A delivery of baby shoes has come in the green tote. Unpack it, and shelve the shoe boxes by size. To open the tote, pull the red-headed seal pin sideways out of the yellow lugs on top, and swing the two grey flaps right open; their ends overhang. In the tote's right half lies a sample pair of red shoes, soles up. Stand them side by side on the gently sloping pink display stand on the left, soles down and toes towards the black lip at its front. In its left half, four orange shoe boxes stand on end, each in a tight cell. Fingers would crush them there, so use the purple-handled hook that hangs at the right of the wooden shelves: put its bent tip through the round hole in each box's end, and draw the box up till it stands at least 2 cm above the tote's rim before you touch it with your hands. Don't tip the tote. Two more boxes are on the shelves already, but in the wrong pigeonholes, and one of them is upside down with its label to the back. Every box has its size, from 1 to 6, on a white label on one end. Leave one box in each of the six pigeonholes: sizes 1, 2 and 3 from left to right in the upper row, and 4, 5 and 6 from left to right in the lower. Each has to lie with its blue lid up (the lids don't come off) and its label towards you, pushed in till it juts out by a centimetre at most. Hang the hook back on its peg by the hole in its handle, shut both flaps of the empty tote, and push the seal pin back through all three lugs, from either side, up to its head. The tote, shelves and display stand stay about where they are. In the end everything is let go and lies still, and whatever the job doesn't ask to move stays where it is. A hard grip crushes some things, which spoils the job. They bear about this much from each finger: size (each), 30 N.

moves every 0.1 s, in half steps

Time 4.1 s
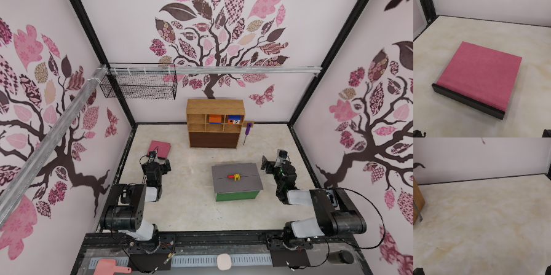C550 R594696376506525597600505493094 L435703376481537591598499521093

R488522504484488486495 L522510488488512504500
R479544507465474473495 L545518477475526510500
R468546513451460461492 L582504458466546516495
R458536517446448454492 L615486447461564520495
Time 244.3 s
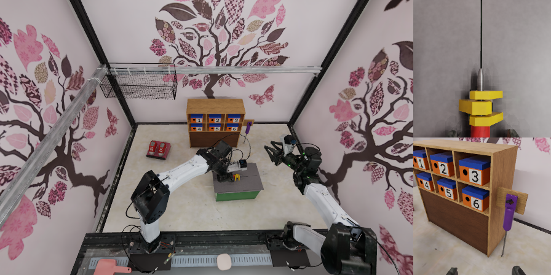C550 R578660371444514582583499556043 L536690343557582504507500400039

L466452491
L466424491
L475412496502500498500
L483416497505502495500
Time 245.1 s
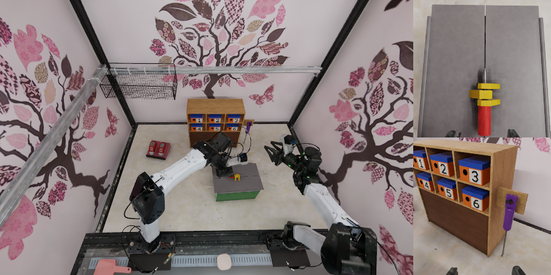C550 R578660371444514582583499556043 L534679344556583504508500400039

L484480490
L487480492
L489480492
L493486493
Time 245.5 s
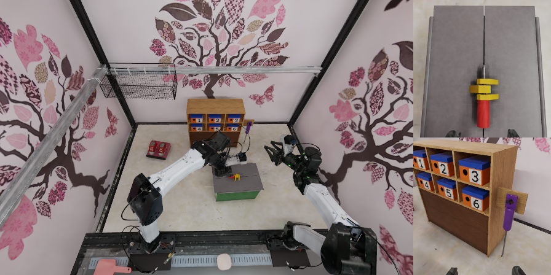C550 R578660371444514582583499556043 L532677344557582505507501400039

L497496494
L500504498
L500506500
L500506500
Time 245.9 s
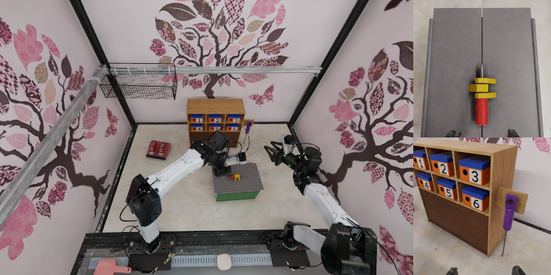C550 R578660371444514582583499556043 L532676343557582505507501400039

L500506500
L500506500
L500506500
L500506500
L500506500
L500506500
L500506500
L500506500
hold
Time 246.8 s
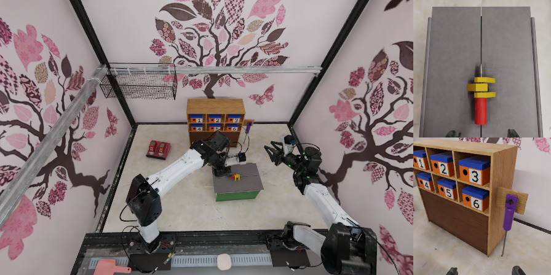C550 R578660371444514582583499556043 L532677343557582504507501400039

hold
hold
hold
hold
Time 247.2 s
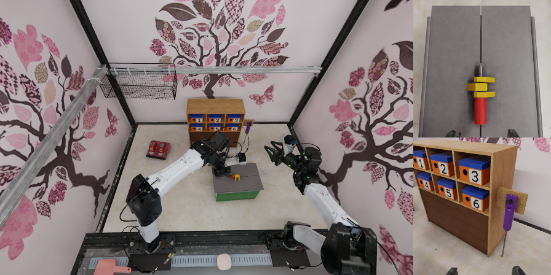C550 R578660371444514582583499556043 L532677343557582504507501400039

hold
hold
hold
hold
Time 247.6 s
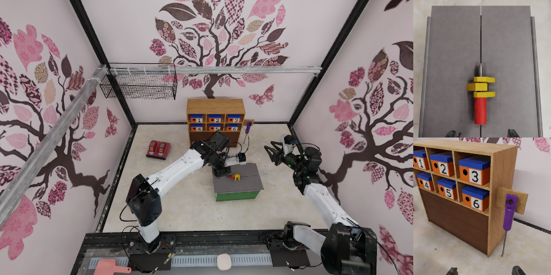C550 R578660371444514582583499556043 L532677343557582504507501400039

done
